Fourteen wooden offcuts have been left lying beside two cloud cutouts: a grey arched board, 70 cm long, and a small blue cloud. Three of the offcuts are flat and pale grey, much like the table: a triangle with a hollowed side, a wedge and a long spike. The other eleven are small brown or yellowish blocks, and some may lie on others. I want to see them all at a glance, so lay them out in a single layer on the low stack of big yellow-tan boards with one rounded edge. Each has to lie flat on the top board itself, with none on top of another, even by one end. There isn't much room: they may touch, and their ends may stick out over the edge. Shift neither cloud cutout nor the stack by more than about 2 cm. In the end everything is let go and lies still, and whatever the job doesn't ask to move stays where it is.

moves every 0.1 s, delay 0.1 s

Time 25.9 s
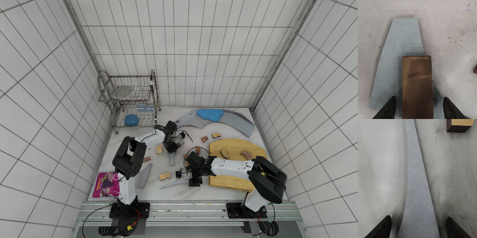C550 R518720316458590495488500599062 L495720366522596515554501416060

R499505500 L502501503
R500505500 L502501503
R500505499 L502501503
R500504499 L502501503
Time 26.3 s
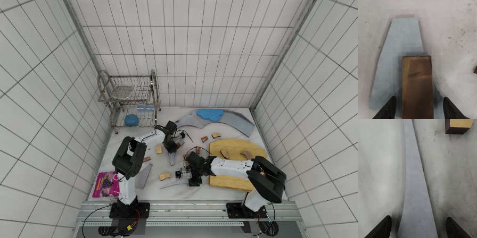C550 R517721316457590495488500599062 L495720366522596515554501416060

R500503499 L502500503
R501503499 L502500503
R501503499 L502501503
R502503499 L502501503
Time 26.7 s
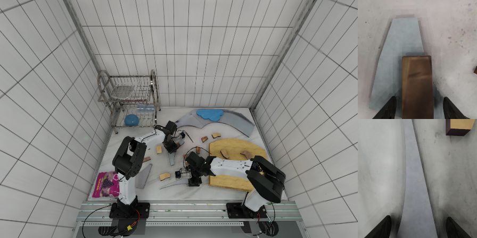C550 R517721316457590494487500599062 L495720366522596515554501416060

R502503499 L502500503
R503502500 L502501503
R503502500 L502501503
R503503500500500498460 L502500503502500499460
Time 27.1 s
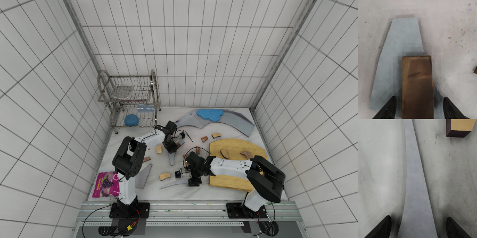C550 R516721316456590494487500599062 L495720366522596515554501416060

R503502500500500498460 L502501503502500499460
R503502501501501498460 L502500500500501499460
R504502502501501498460 L502500500500501500464
R504502502501501498460 L502500500500501500464
